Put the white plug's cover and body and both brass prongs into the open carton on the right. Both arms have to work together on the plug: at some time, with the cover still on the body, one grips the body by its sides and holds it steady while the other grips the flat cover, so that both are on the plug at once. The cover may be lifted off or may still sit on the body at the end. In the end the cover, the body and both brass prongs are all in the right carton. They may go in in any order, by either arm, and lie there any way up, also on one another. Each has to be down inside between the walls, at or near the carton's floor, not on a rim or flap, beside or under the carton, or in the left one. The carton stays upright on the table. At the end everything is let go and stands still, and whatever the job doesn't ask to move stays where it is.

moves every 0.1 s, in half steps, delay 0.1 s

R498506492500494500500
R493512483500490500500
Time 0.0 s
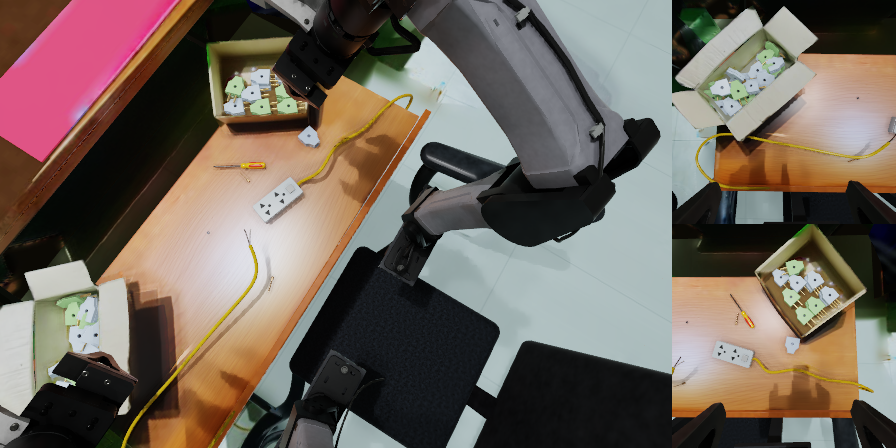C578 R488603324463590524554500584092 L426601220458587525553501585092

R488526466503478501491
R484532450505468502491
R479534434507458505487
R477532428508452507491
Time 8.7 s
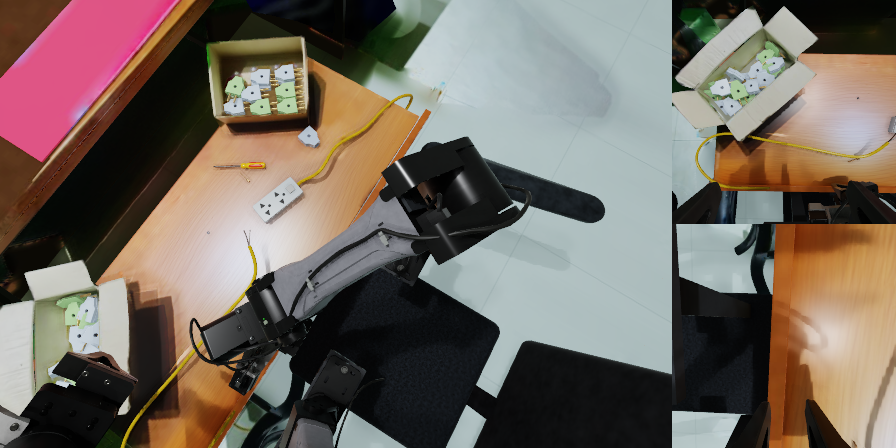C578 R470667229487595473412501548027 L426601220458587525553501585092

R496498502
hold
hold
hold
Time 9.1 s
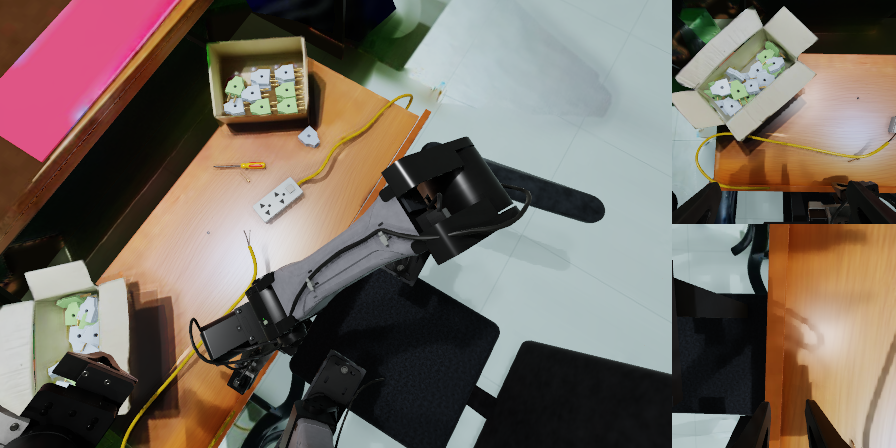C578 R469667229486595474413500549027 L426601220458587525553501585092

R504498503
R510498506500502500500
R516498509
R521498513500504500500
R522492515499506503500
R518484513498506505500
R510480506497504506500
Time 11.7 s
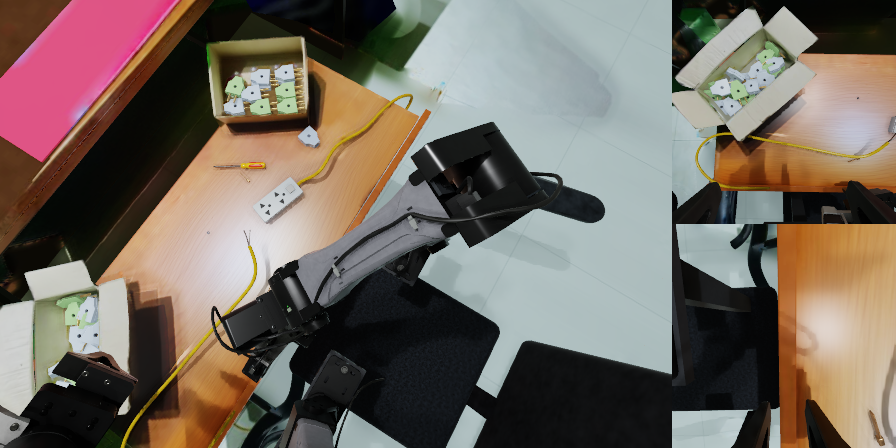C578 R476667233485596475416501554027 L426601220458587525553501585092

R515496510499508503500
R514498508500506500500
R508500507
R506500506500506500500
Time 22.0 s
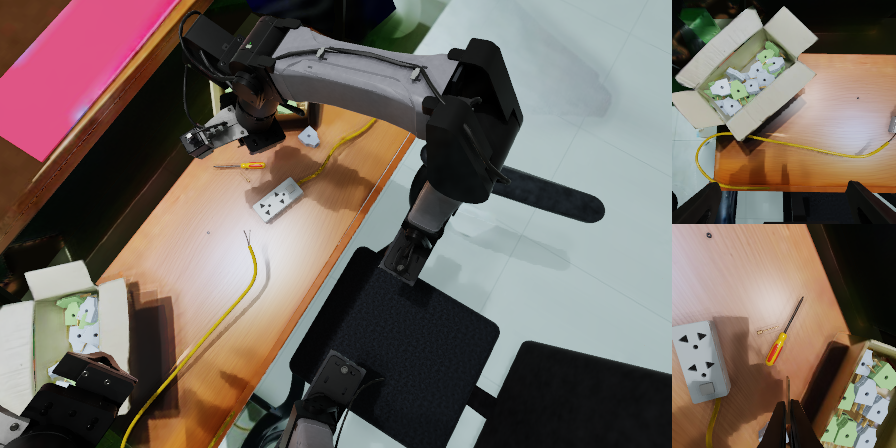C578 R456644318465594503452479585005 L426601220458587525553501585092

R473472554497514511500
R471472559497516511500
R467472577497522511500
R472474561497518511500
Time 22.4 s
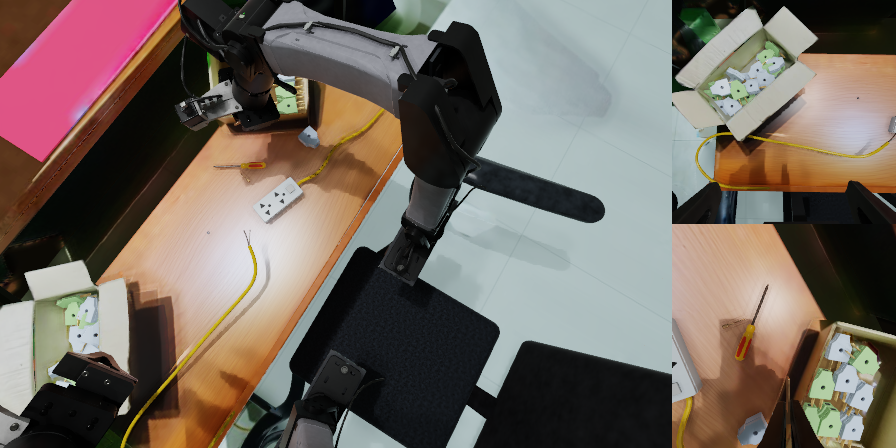C578 R454644329466594506460480590005 L426601220458587525553501585092

R473476558496518509500
R471474564496520509500
R468476579499524510500
R476478564498520508500
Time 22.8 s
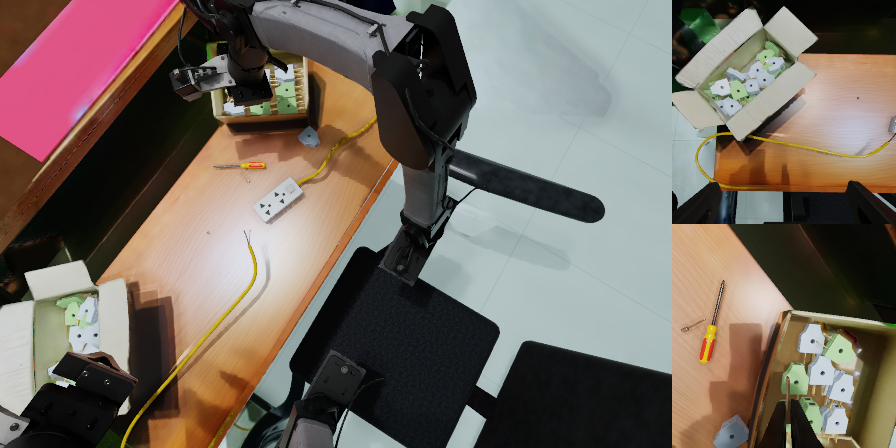C578 R451645341466594509471481594005 L426601220458587525553501585092

R478484560498520508500
R475488566499522507500
R474496581499526507500
R478494564499520507500
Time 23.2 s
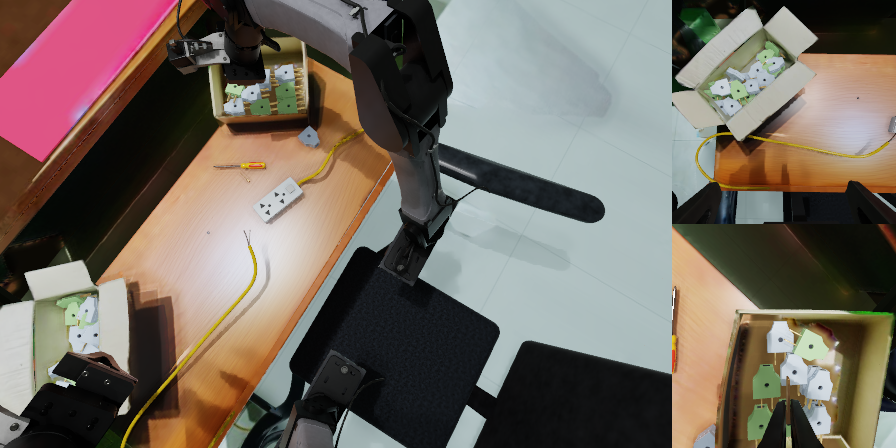C578 R449646352466593511482482597005 L426601220458587525553501585092

R479504562500522504500
R477508561501522506500
R472516570501524506500
R474532569501528506500
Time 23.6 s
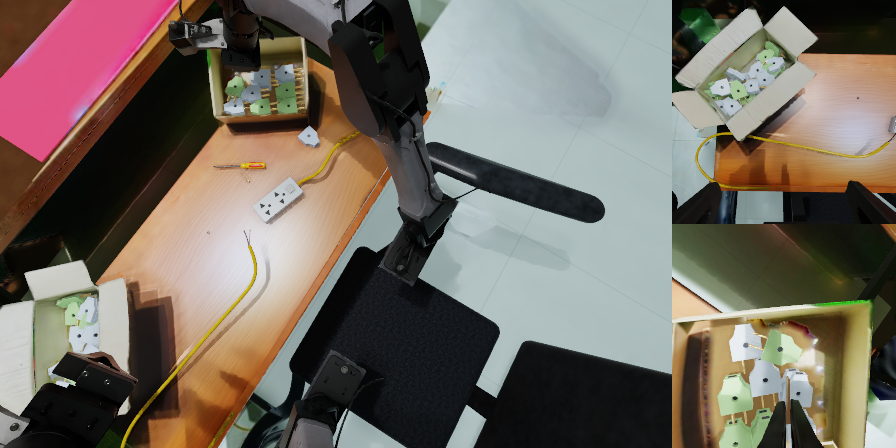C578 R447651361468594513493483598005 L426601220458587525553501585092

R472538566504528507500
R472526552505524509500
R466518546509522511500
R465510544509520513500
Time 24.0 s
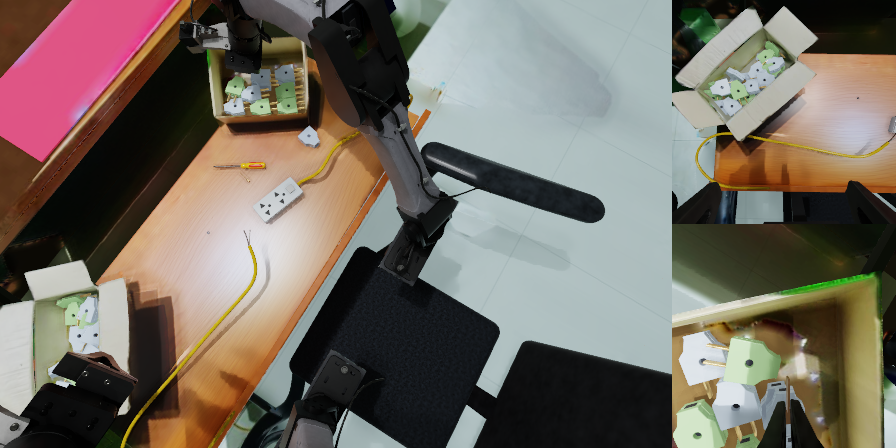C578 R447662368474595514505487599005 L426601220458587525553501585092

R466508542509518513500
R469500535509514513500
R471500530509512511500
R473494529509510511500
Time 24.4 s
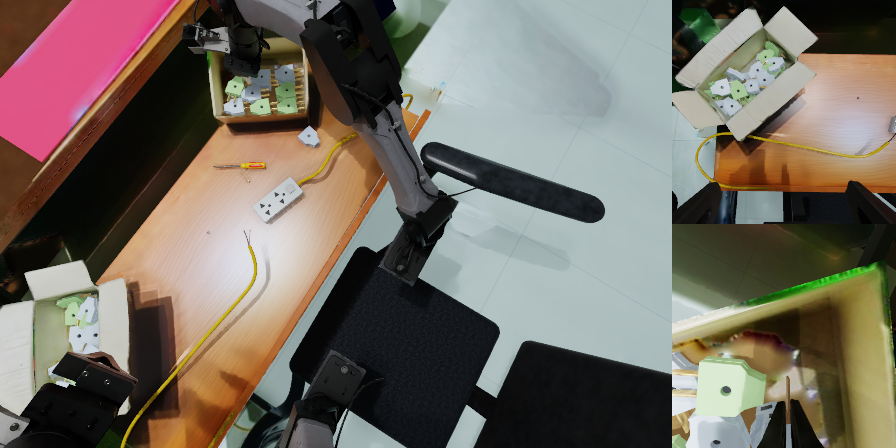C578 R446667370474595516512487598005 L426601220458587525553501585092

R473500526509508511500
R474502523508508510500
R475500521508506510500
R477502517507504508500
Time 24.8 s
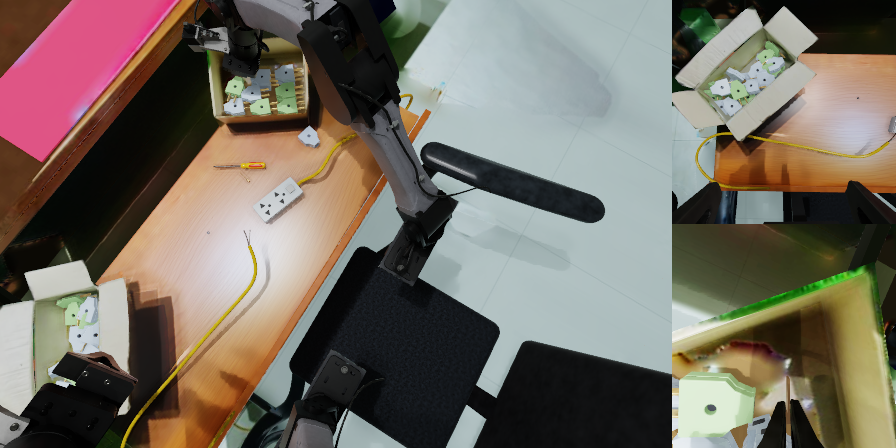C578 R445669372473595518516486598005 L426601220458587525553501585092

R478504514507502508500
R480506513507502508500
R481504511504502507500
R482502508504500507500
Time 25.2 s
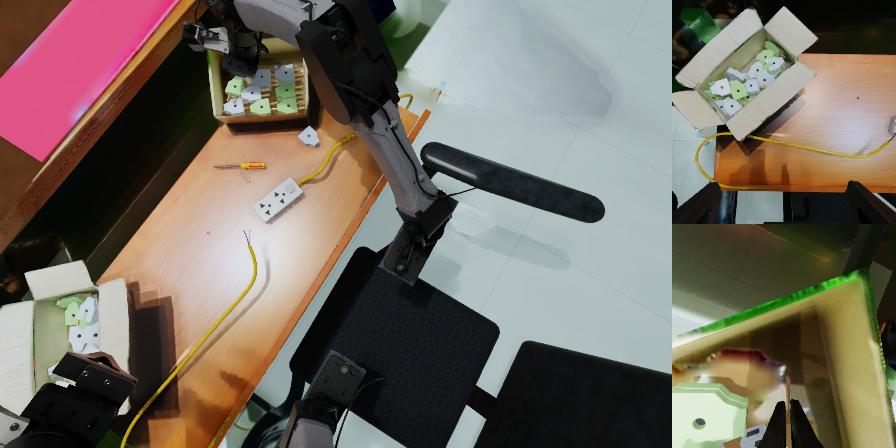C578 R444670373473594520518485597005 L426601220458587525553501585092

R483500507503500505500
R483496507504500507500
R483496507504500507500
R483496507504500507500
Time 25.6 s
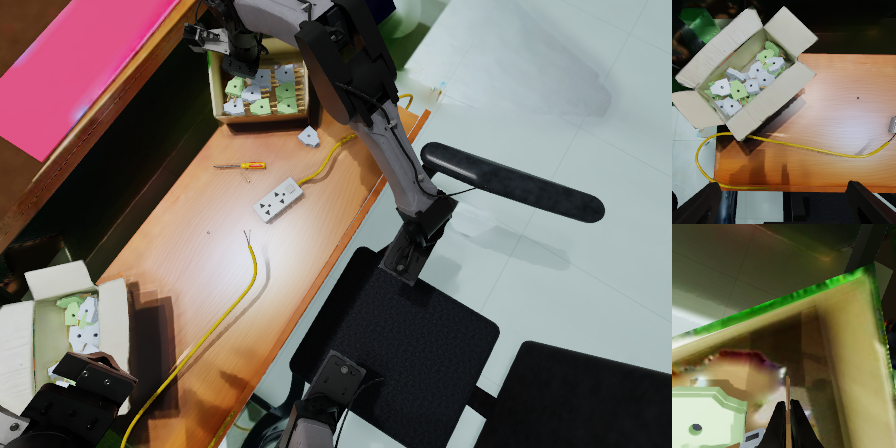C578 R444671374473594520518484597005 L426601220458587525553501585092

R485496506503500505514
R489498501502500504510
R493500499501500502505
R493498499
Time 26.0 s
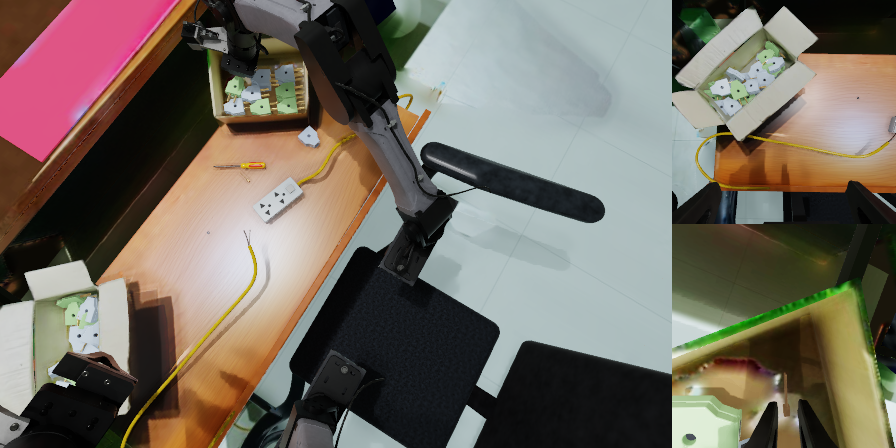C578 R443670375471593522519483597016 L426601220458587525553501585092

R497498499
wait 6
R499488498
R501476497
R505452493501504502500
R508430489499510503500
R512396475499518507500
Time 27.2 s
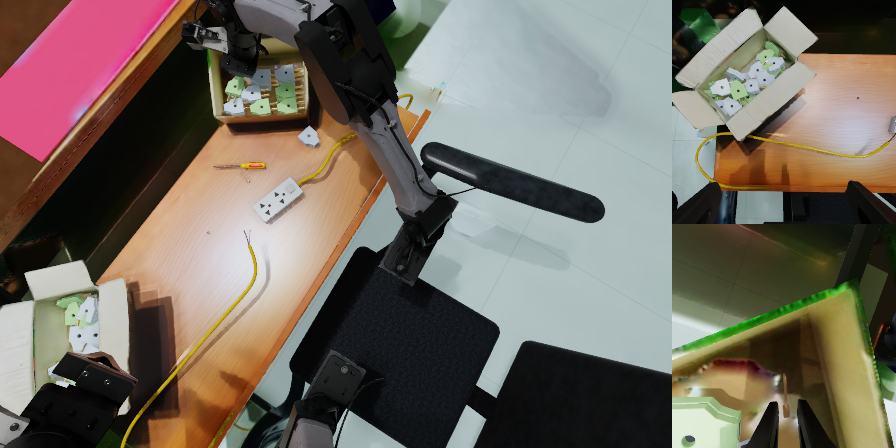C578 R443671374472594521520484597015 L426601220458587525553501585092

R515360464502524512500
R517338431504530516500
R513366436505522513500
R518388412503526510500
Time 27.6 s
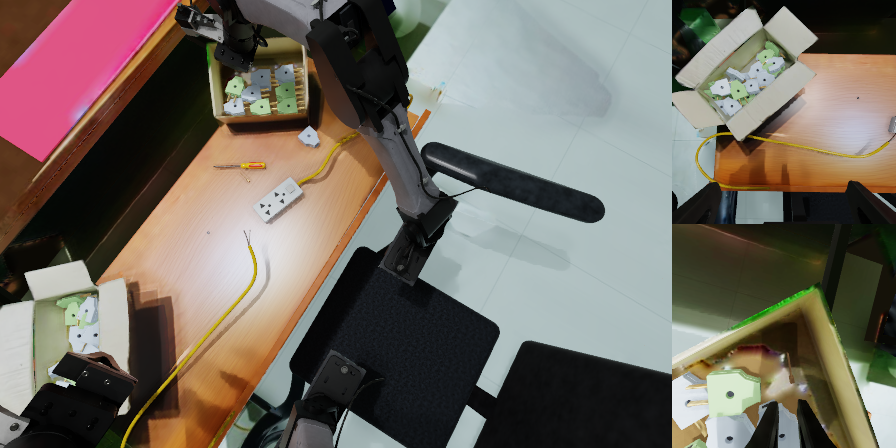C578 R444657370469592524531486594015 L426601220458587525553501585092

R519434410499526507505
R527458400498530505505
R520454404503528510500
R509448438508524514500
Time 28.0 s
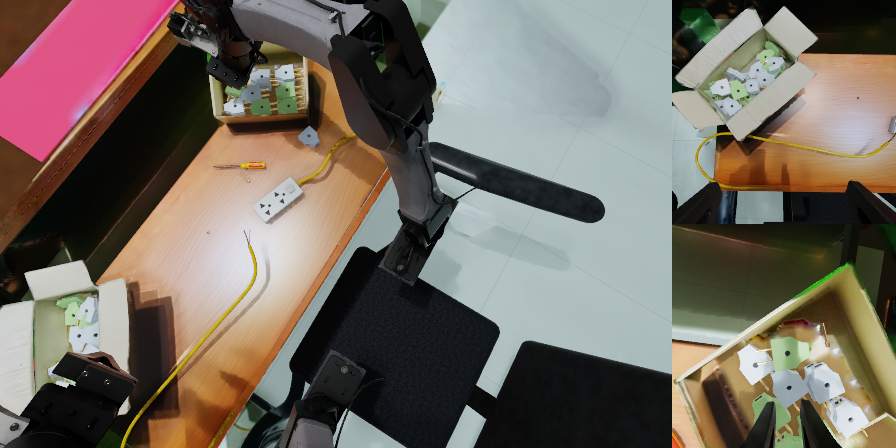C578 R447652354472593524541489591020 L426601220458587525553501585092

R506446444510524518500
R505452443510528518500
R509458424509528516500
R504456441510522515500
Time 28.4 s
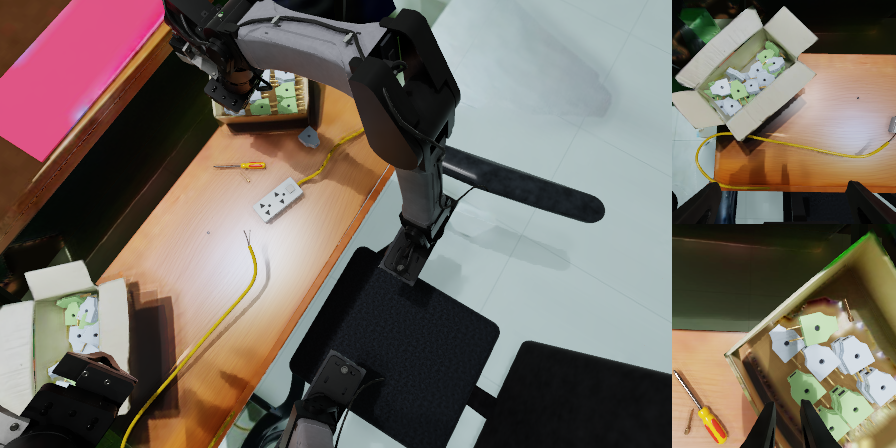C578 R448650342472592527550490586020 L426601220458587525553501585092

R505456443509524516500
R509460442510528518500
R515466428509530516500
R510464440509524516500
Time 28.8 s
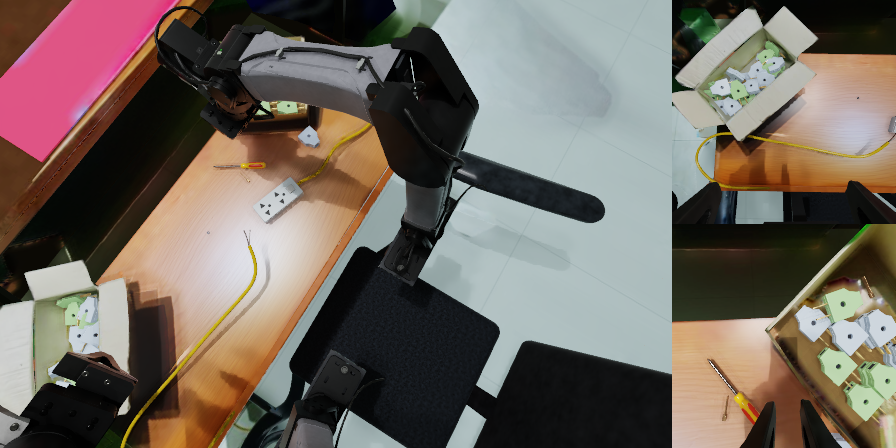C578 R448649330472591530558492581020 L426601220458587525553501585092

R509470445509526516500
R511480446510530518500
R515490432509532516500
R511484446509524516500
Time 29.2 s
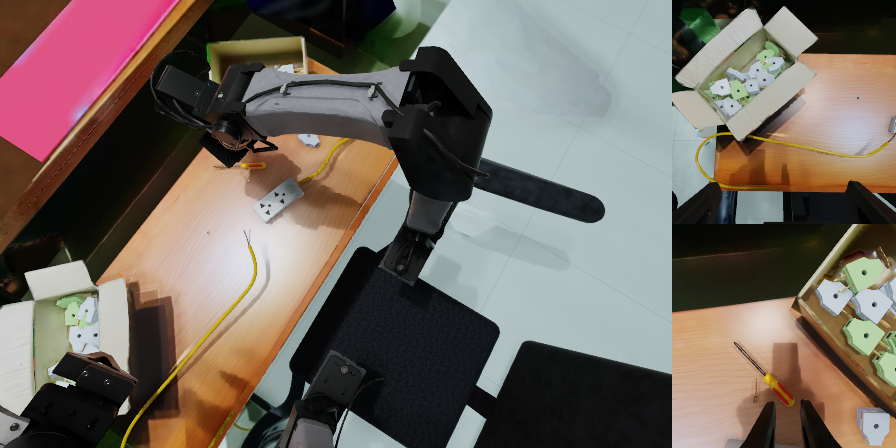C578 R449651318472590533566493575020 L426601220458587525553501585092

R506498465508526518500
R505514479508528518500
R505526481508528518500
R500514484509522516500
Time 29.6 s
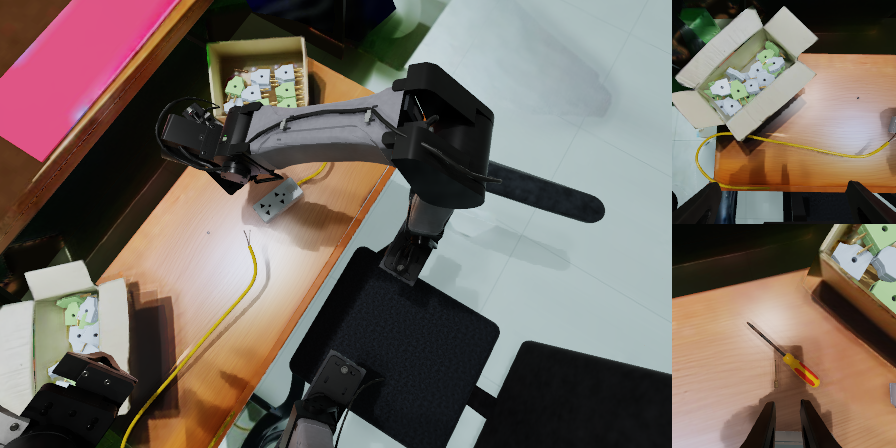C578 R450656310473589536573495568020 L426601220458587525553501585092

R494512494509520516500
R494514506508518514500
R498522508508516510500
R501526506507514505500
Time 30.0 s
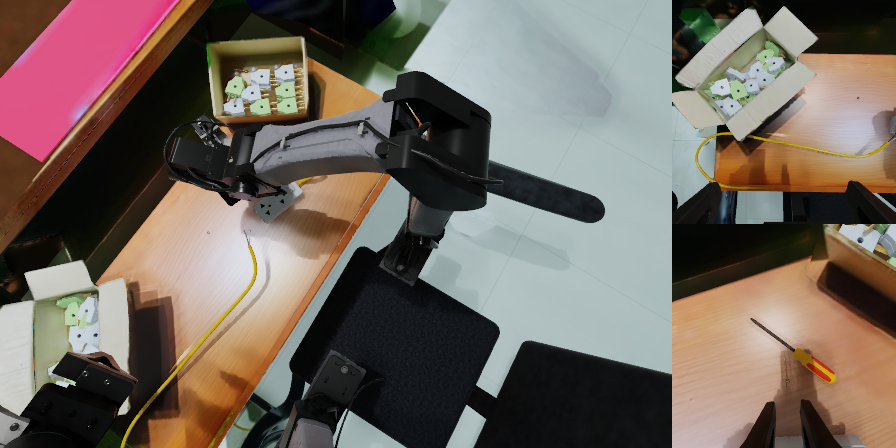C578 R449660307471587539578499562020 L426601220458587525553501585092

R501520506507510505500
R501510506507508505500
R502508508506506503500
R502510508508504502500
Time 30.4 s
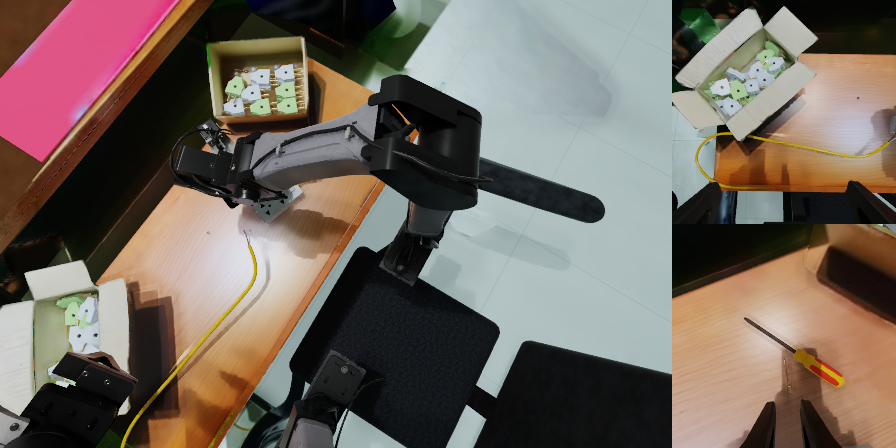C578 R449664307471587540581501559020 L426601220458587525553501585092

R504514507507504501500
R507518508506504499500
R506510506507502501500
R507504505507502501500
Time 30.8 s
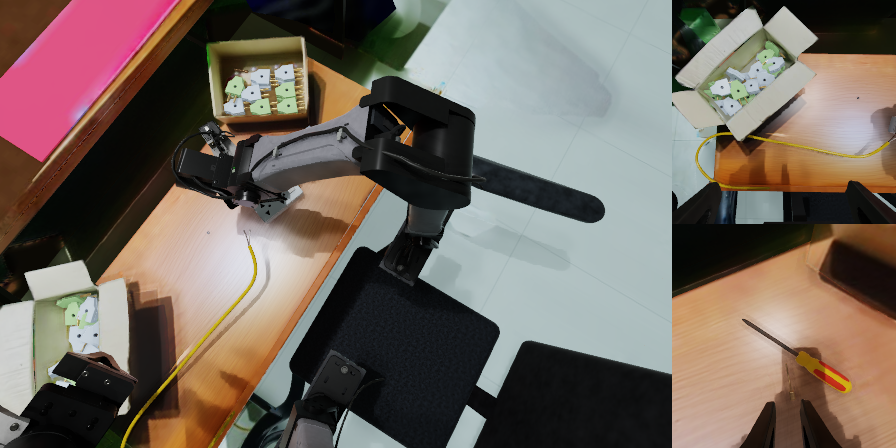C578 R448667307471587540582501558020 L426601220458587525553501585092

R508498507507502501500
R506496506507502501500
R507496505506502499500
R508496507508502498500
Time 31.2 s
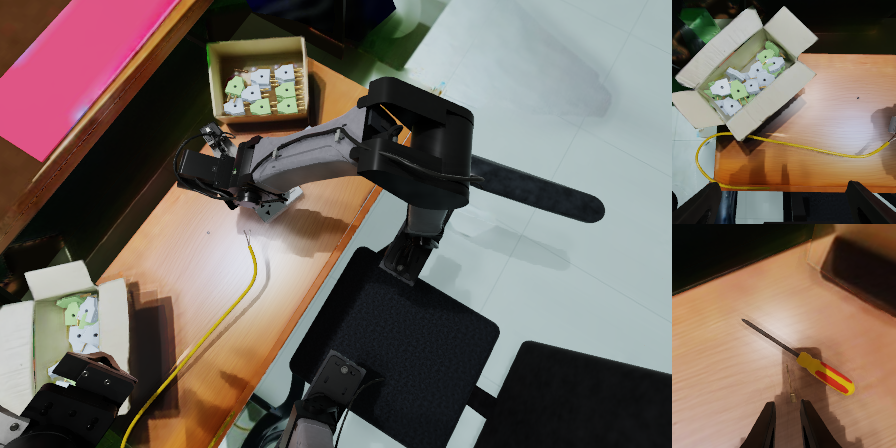C578 R448667307470586540582501558020 L426601220458587525553501585092

R507496505506502499500
R506496503
R503496501
R500494500
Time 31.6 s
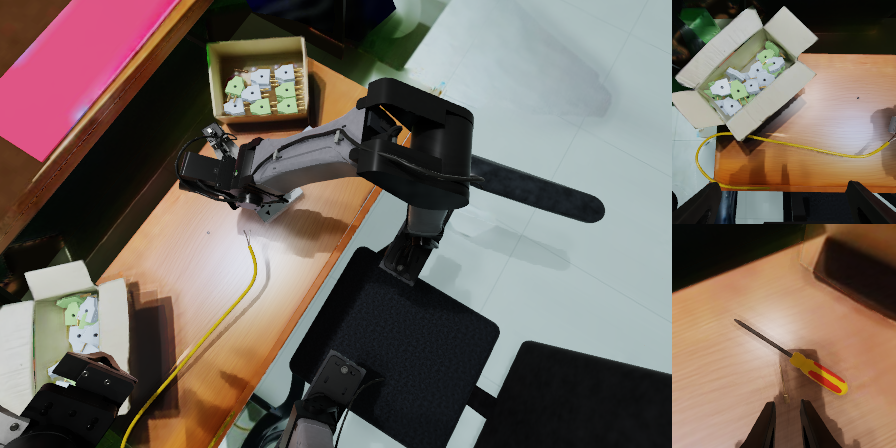C578 R449668308472586543582499557020 L426601220458587525553501585092

R497494499
R497494499
R498494501
R498494501
R497494499
R499494498
R498494501
R500494500
R498500501
R495506503
R495516503500504500500
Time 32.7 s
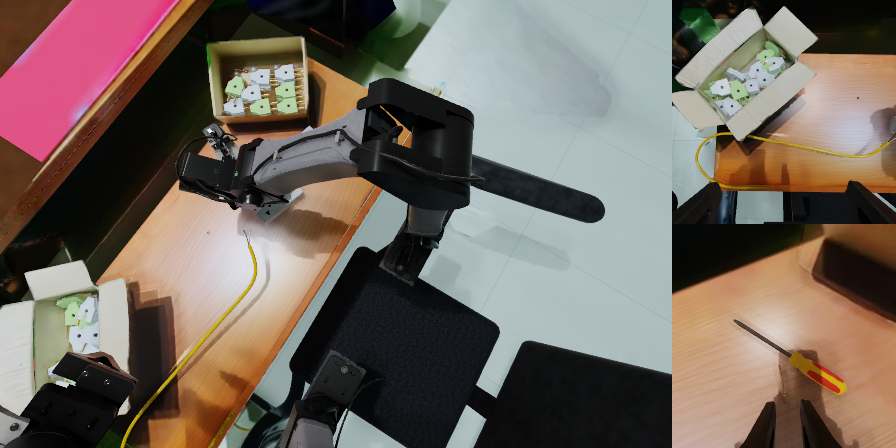C578 R449667308471585543582499557020 L426601220458587525553501585092

R495524503
R495530503499506498500
R496536502
R499542503500504496500
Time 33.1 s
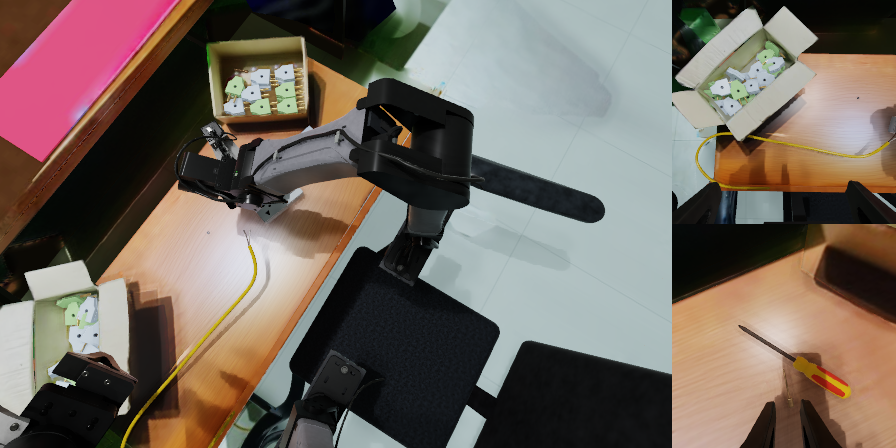C578 R448667308470585544583501555020 L426601220458587525553501585092

R501544502499502494500
R504544503501502493500
R505544502501502493500
R507538501501502493500
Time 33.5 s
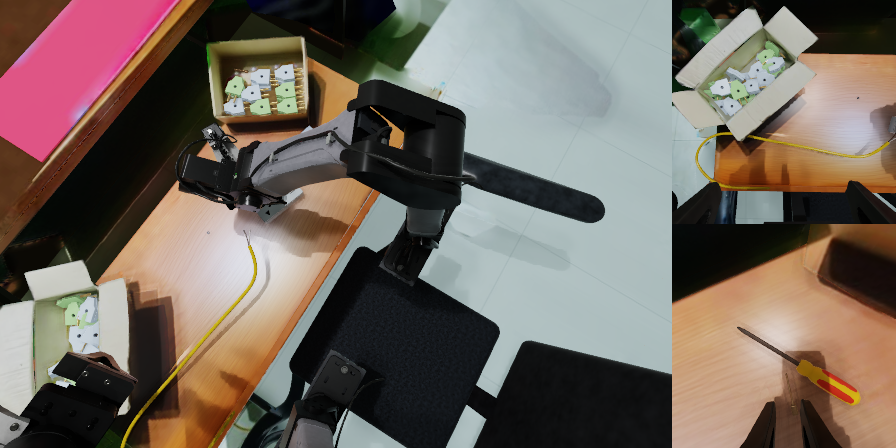C578 R447669309470585544584502555020 L426601220458587525553501585092

R507534501501502493500
R505530502501500493500
R507530501501500493500
R508530498500500491500
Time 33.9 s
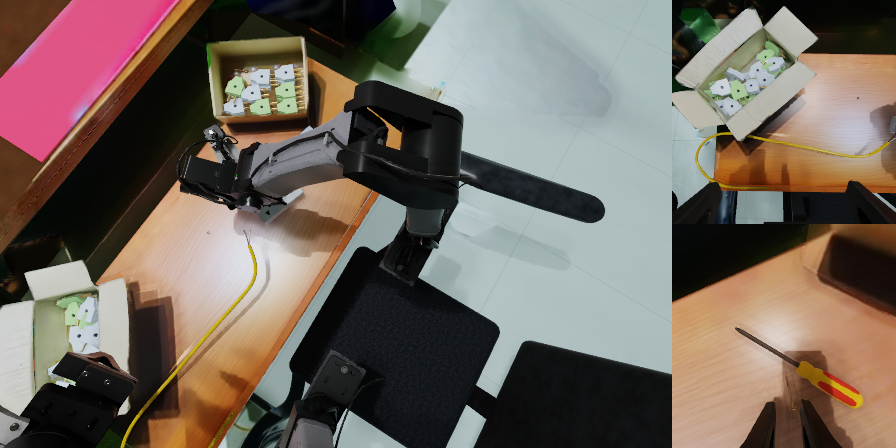C578 R447670309469584544584502554020 L426601220458587525553501585092

R509530500500500491500
R508526498498500492495
R504514500500500496495
R502506499499500498494
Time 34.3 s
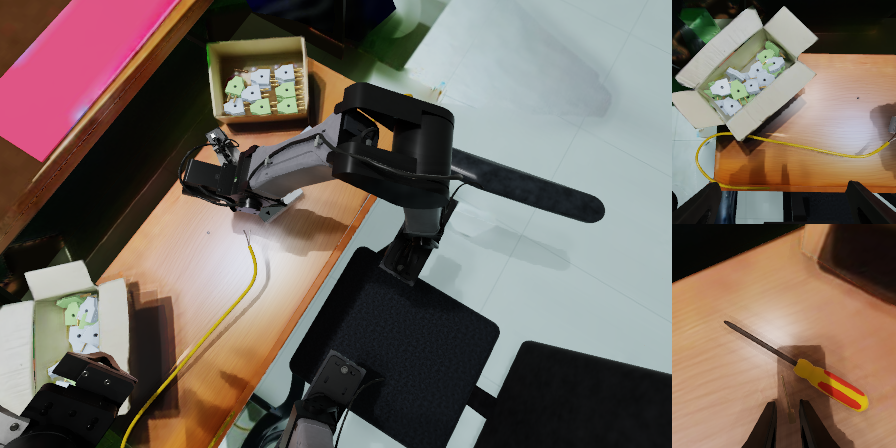C578 R448673309472585544584499554017 L426601220458587525553501585092

R500502500500500500494
R502502499500500500495
R503502501500500500495
R503502501499500498495
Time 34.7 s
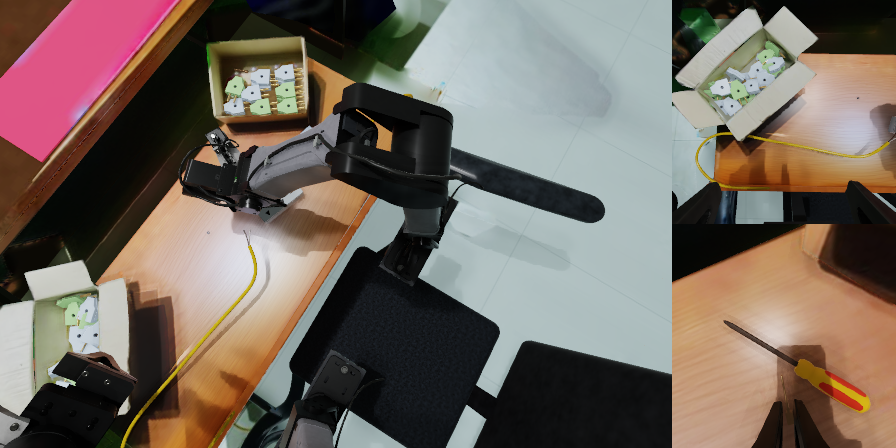C578 R448674309472585544584500554008 L426601220458587525553501585092

R503502501499500498495
R503502501499500498495
hold
R503502501
R503502501499500498507
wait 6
R500492496
R497482495
R493460492501496497500
R491440489502492495500
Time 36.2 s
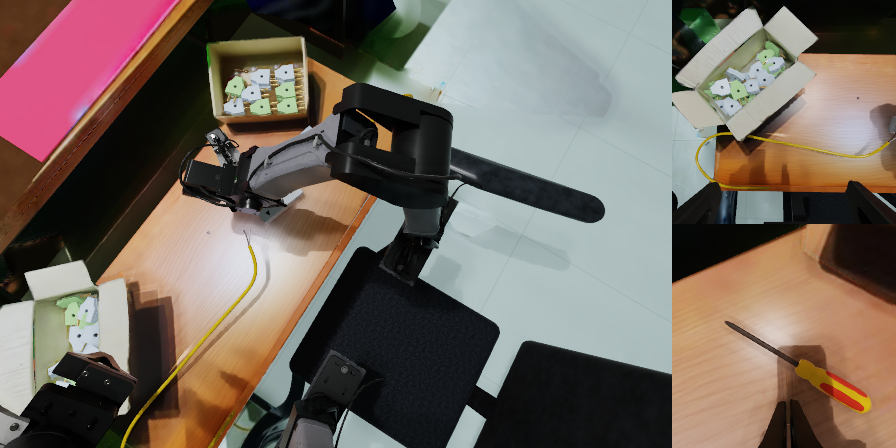C578 R448674309472585544584499554004 L426601220458587525553501585092

R482408492502486492500
R473380497503480494500
R473364529504472491500
R482362554504466486500
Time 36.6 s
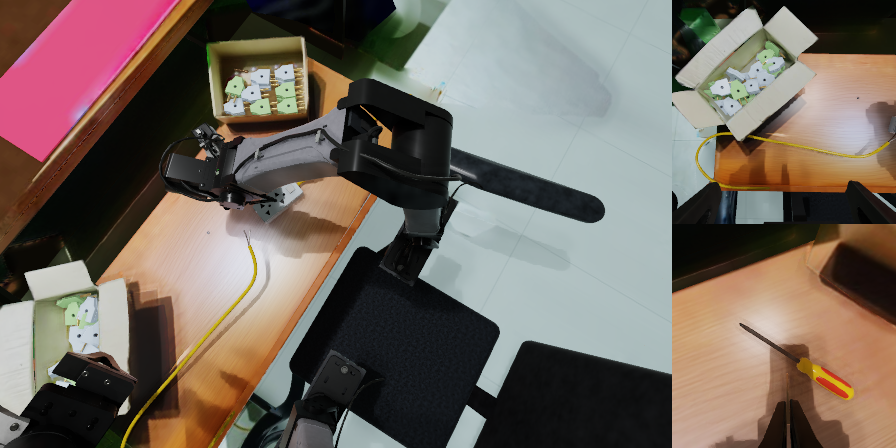C578 R446665308477587543581493558004 L426601220458587525553501585092

R496390575503466485500
R505420588503468485500
R507448583500468484500
R501462580500466484500
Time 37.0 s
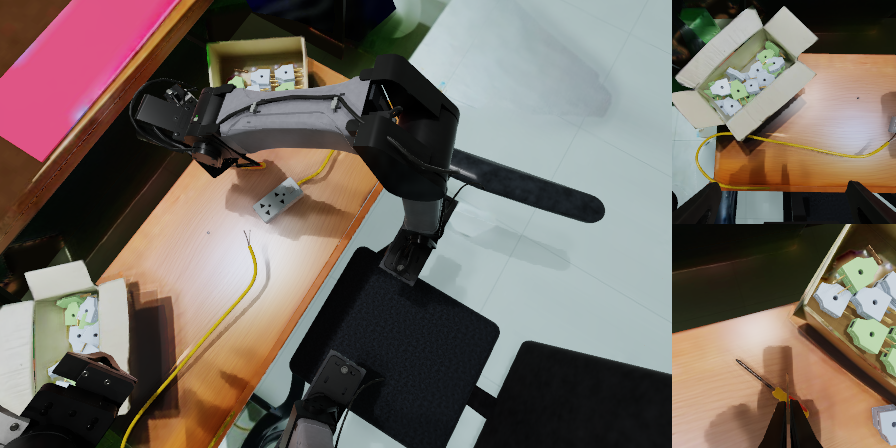C578 R445653321479588542573485567004 L426601220458587525553501585092

R490472581499466487500
R491480583499466487500
R491482555500472491500
R488480557501472493500
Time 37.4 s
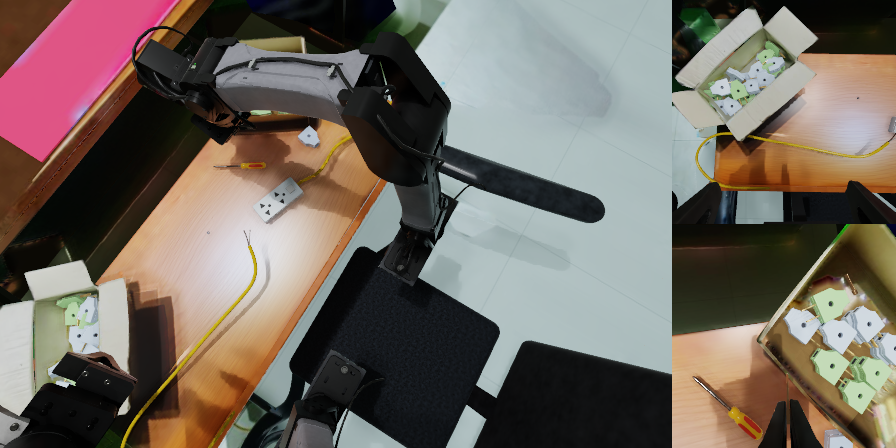C578 R446651335483590540563479575004 L426601220458587525553501585092

R485478563502472495500
R484480582501472493500
R488480566501478497500
R492482564502476495500
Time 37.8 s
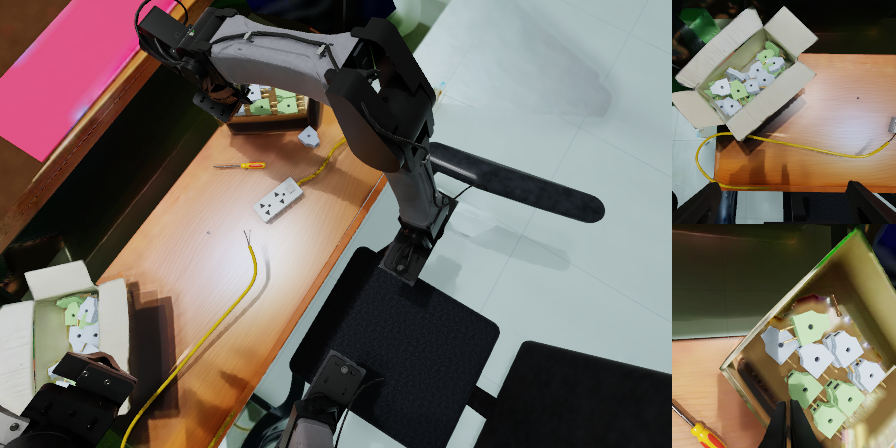C578 R446651345485591538554475580004 L426601220458587525553501585092

R487484564502474495500
R484484582501472493500
R489496593502472492500
R495506590501470490500
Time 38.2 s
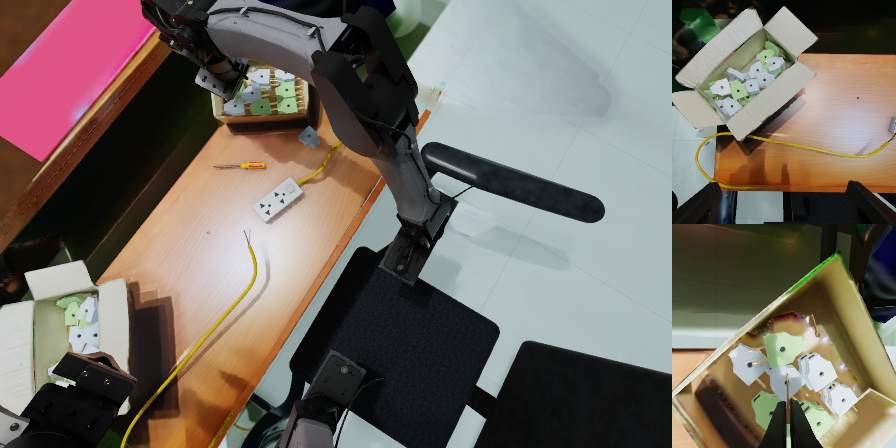C578 R445652357487592537545472585004 L426601220458587525553501585092

R495506569500472491500
R488518561501472493500
R487524555501472493500
R488518541503476496500
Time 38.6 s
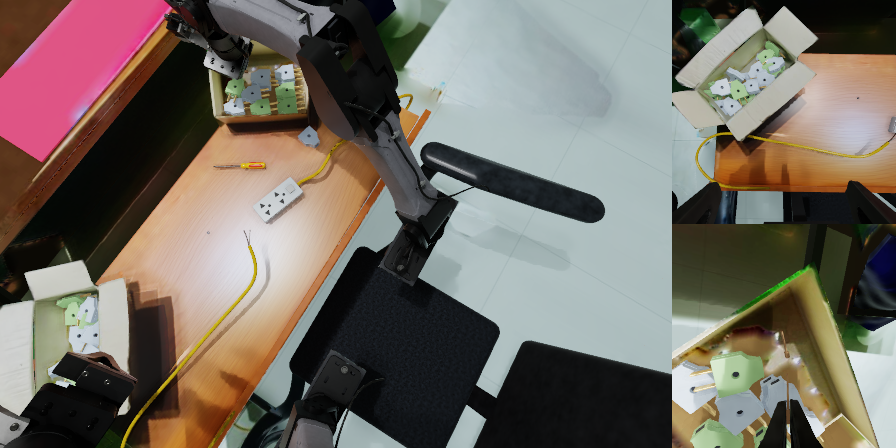C578 R446657369491593536533468589004 L426601220458587525553501585092

R487520535501480497500
R486514528503482501500
R482512530504484503500
R482504526505488504500
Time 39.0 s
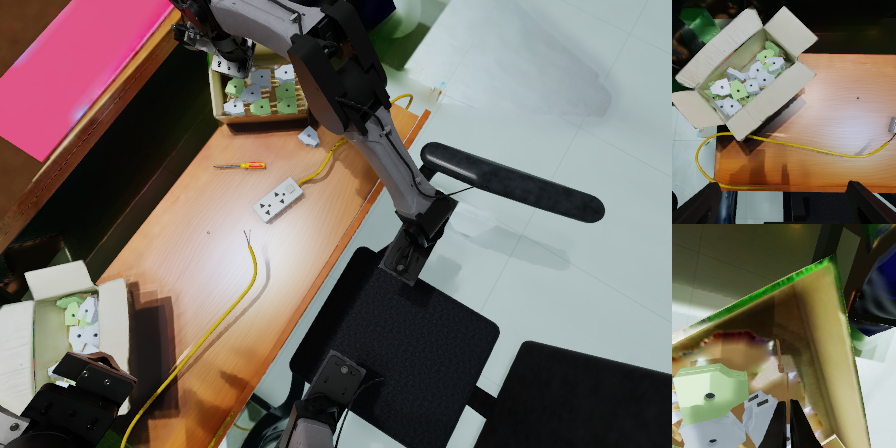C578 R447664372494594534523468592004 L426601220458587525553501585092

R480500527507490508500
R477496529506492511500
R477494529507492512500
R479500528506494511500
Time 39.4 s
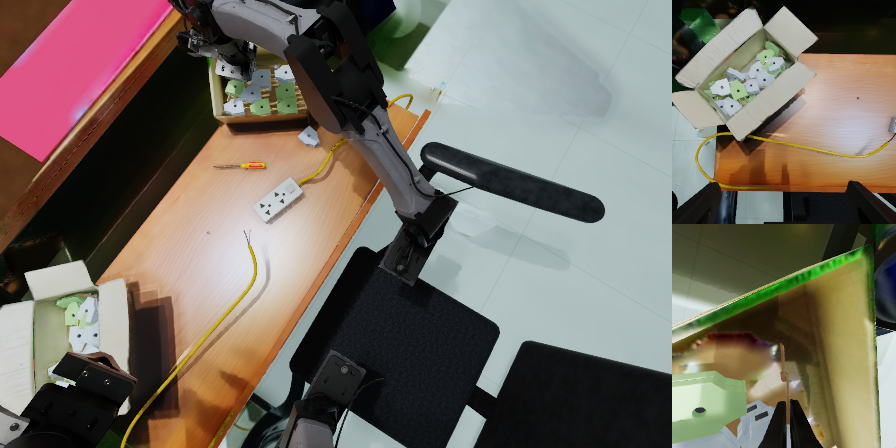C578 R447667373495594534519468593004 L426601220458587525553501585092

R480498525506494511500
R480500522505496509500
R482502521505496509500
R482502521503496510500
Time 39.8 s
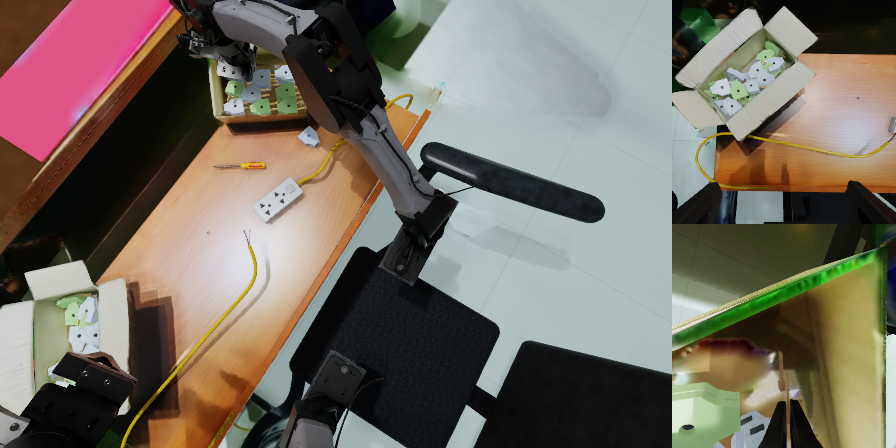C578 R446669374495594534517467593004 L426601220458587525553501585092

R483500519503498510500
R485500518503498510500
R486498517503498510500
R485492518503498510500
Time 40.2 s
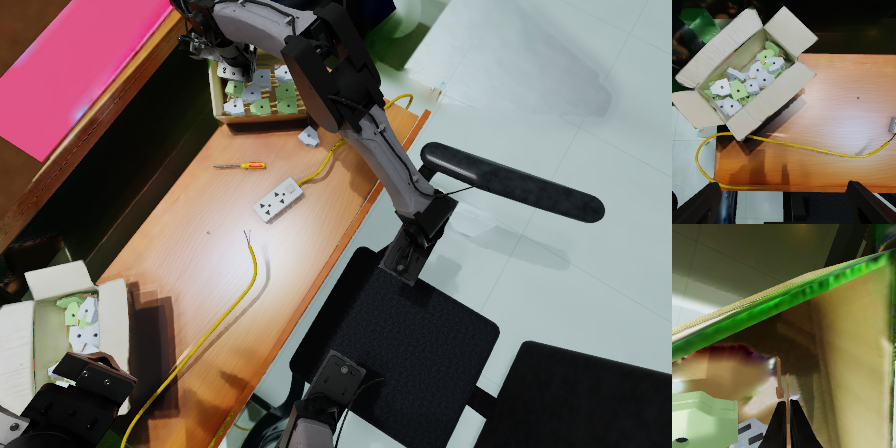C578 R446670374495594534517467593004 L426601220458587525553501585092

R486492517503498510500
R489492513502498508500
R490492510502498508514
R491492505503498505510
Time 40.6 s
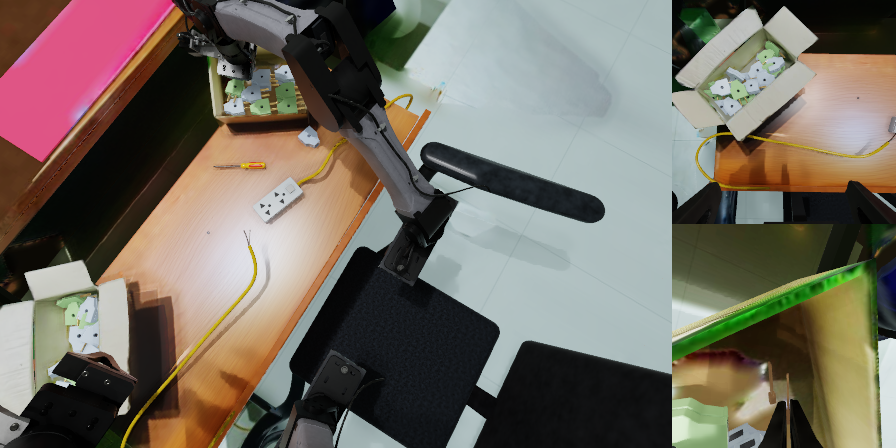C578 R446670376493593535517467593006 L426601220458587525553501585092

R492494502502500504506
R492494502
R492494502
R492494502
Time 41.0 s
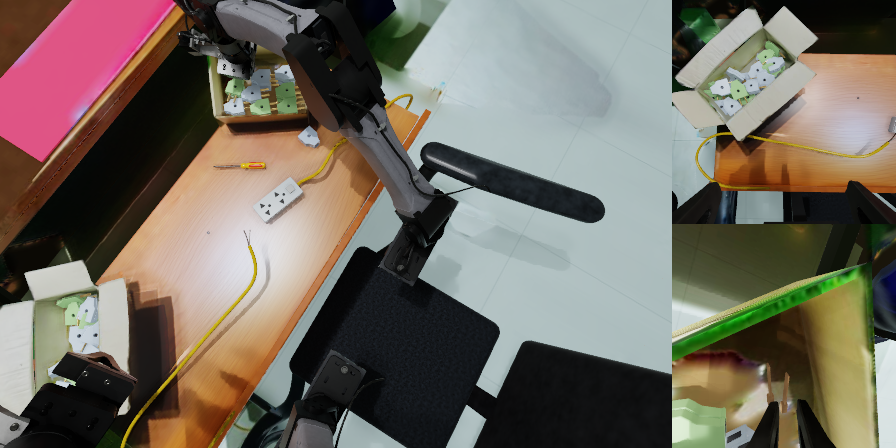C578 R445670376492593535517467593015 L426601220458587525553501585092

R492494502
R494494501
R494494501
R495494503
R495494503
R495494503
R495494503
R495494503
R495494503
R496494505
R496494505
R496494505
R495494503
R496486502 L506504511
R501476502 L511508519
R513460499500508504500 L520516537500502500500
R526444497498514505500 L527522549
R546428493496526509500 L533524560503498505493
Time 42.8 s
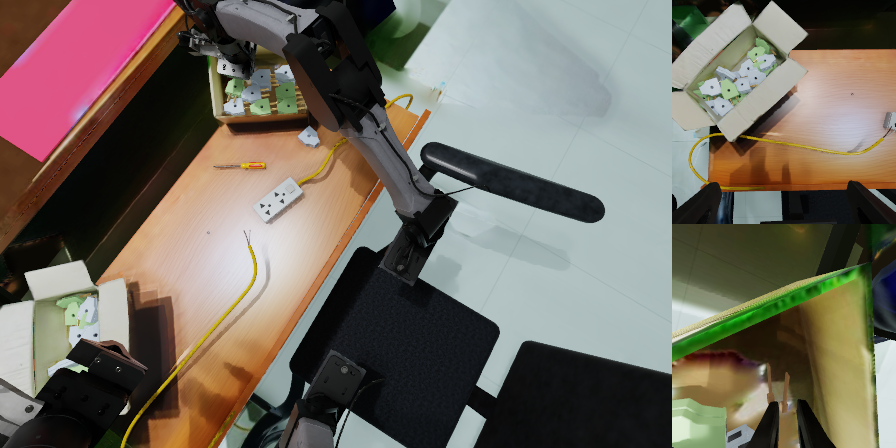C578 R445670376492593535518467593015 L428603224462588526556500583092

R570414494496536509500 L532520562504494507493
R578414493495536507500 L524514551505492509495
R595436482489534501500 L518514554506490511494
R603468471482534496500 L520518557505488509495
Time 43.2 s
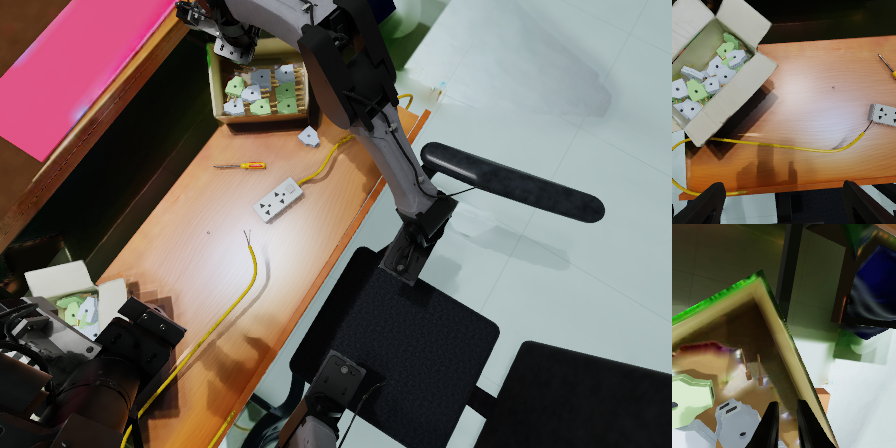C578 R448658380487591539535467588015 L435608235464589528560500580084

R610488460476534493500 L525520566505490509500
R594494459479526491500 L512510546506488511500
R594488459480526493506 L509516545505488509495
R596482459481526495506 L513522552505488509495
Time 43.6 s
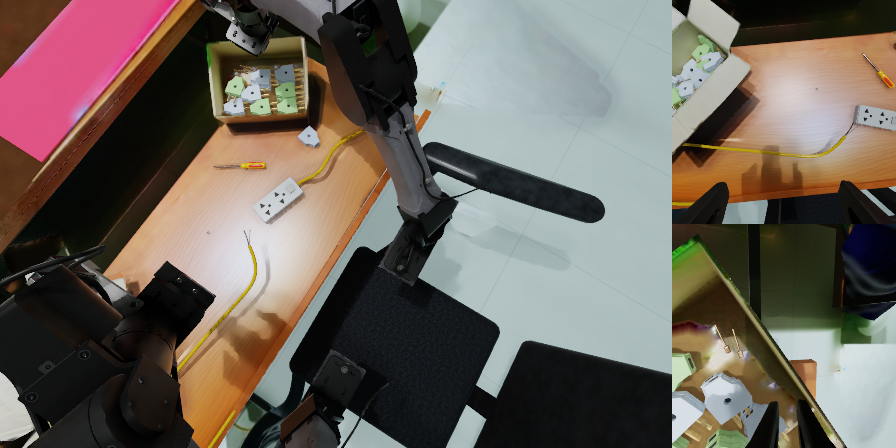C578 R458655380489592538549472582016 L441612245463588529561500579080

R608478459479530495500 L524528569504492507500
R595484461480524493500 L513524552503492505500
R594486459480526493500 L508528555503490505494
R596490454478526494500 L511530558503490505494
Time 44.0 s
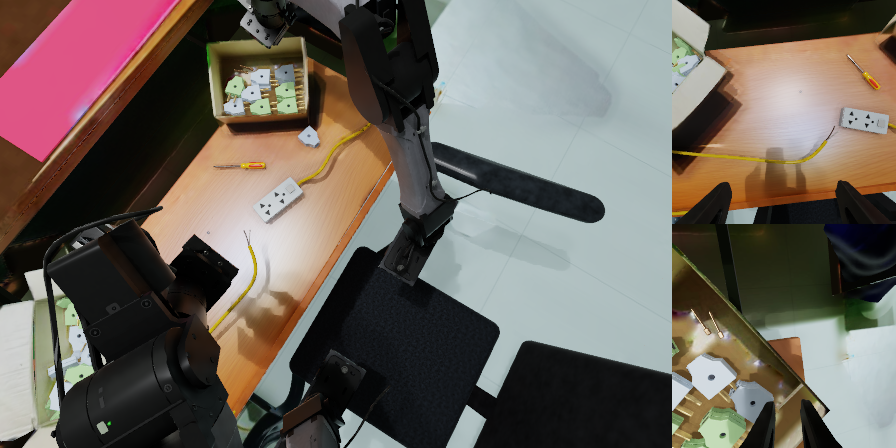C578 R466650381490592537561476575020 L446615253462588530562500578076

R607492450475530496500 L524536573503494505500
R593492453478524494500 L515530556503492505500
R594490455478526494506 L512530555503490505495
R594492451477526495506 L513530561504490507495
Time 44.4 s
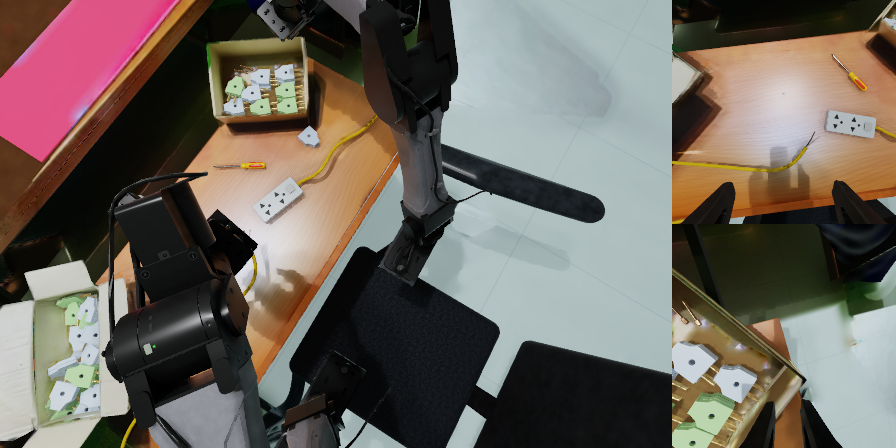C578 R476648381491593536572481567021 L451619263463587531564500577071

R605494446475530496500 L523536574502494508500
R592496447477524495500 L516530558501494506500
R590494448477524495500 L513526557504492507495
R588496445477524495500 L513524561506492506495
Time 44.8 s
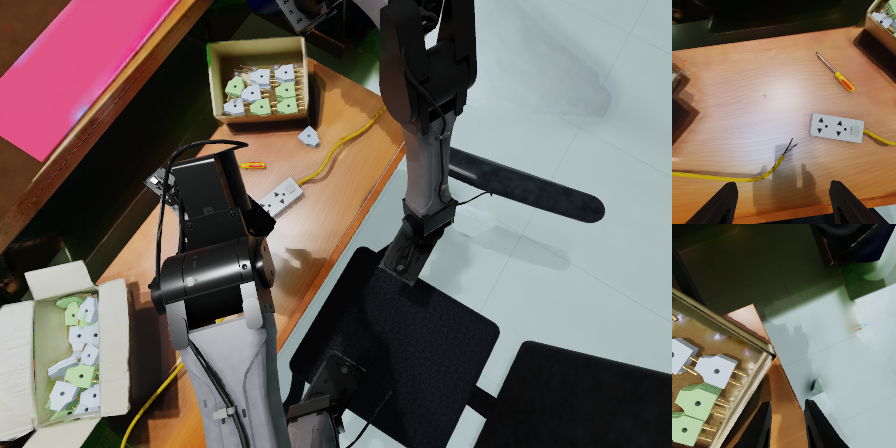C578 R485645382492594534581486557026 L456625272463588530565501576067

R599498443473528497500 L524528576506494506500
R589500442475522496500 L517520564506494506500
R587498443475524496500 L516512566509494509495
R585498439476524497500 L517506573512494509495
